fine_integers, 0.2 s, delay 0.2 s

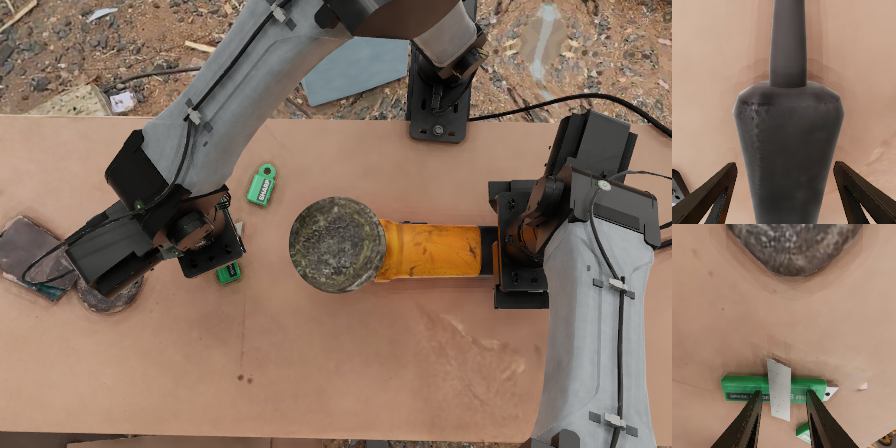R 259 -42 21, 2 1 -100, 48 -88 0, 41. L -87 -57 38, 1 1 -100, -11 99 1, 90. Camera 104 43 753, 1 -15 -99, -99 -10 0
25875,-4239,2101,-30344,-7779,-326,4087,-8707,-5732,3766,-1670,31271,98,9031

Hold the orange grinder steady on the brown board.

25153,-4283,609,-30446,-7918,190,2727,-9113,-5579,3083,-1399,31327,207,7643
